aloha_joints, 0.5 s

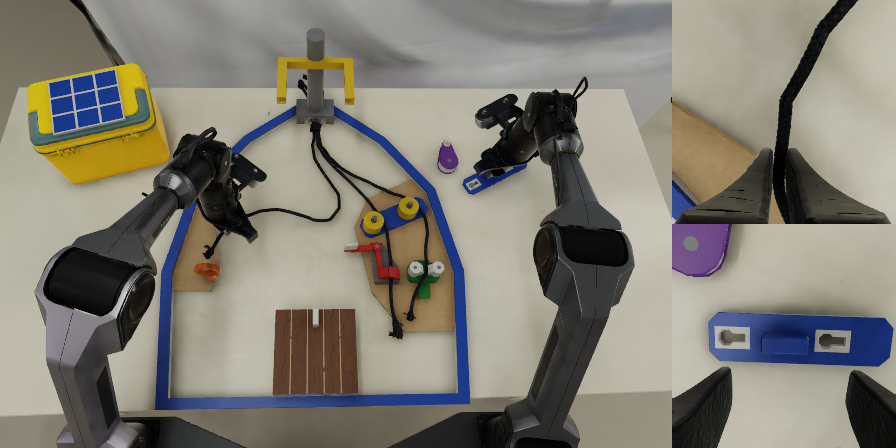R joints -9 133 -113 -2 65 -33, 505 -365 89, 19 -7 -98, 42 -90 15, 61. L joints -18 121 -88 -1 66 25, 377 175 60, -4 2 -100, -67 -74 1, 6. Camera 9 14 857, 42 -5 -90, -2 -100 5
[-0.317, 2.115, -1.535, -0.012, 1.155, 0.443, 0.06, -0.158, 2.327, -1.976, -0.032, 1.132, -0.567, 0.61]

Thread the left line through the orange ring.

[-0.314, 2.108, -1.536, -0.014, 1.135, 0.429, 0.00, -0.158, 2.327, -1.976, -0.032, 1.132, -0.567, 0.62]
